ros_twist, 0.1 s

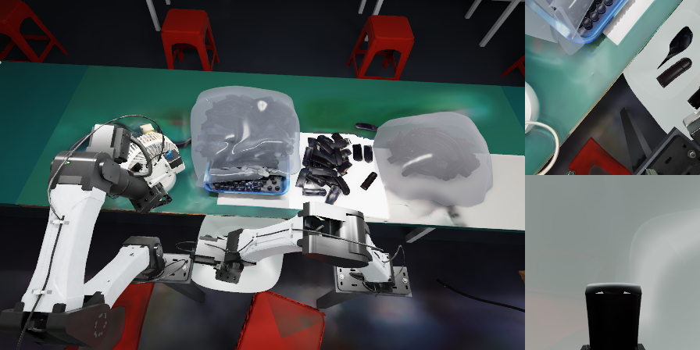R 19 106 -33, 3 18 -98, 99 -13 1, 25. L 137 260 212, 26 -31 -91, -75 -66 0, 41. Camera -154 9 842, 50 1 -87, 5 -100 2

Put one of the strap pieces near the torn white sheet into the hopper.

right_twist: {linear: {x: 0.000, y: 0.000, z: 0.000}, angular: {x: 0.00, y: 0.00, z: 0.00}}
right_gripper: {position: 0.038}
left_twist: {linear: {x: 0.000, y: 0.000, z: 0.000}, angular: {x: 0.00, y: 0.00, z: 0.00}}
left_gripper: {position: 0.041}
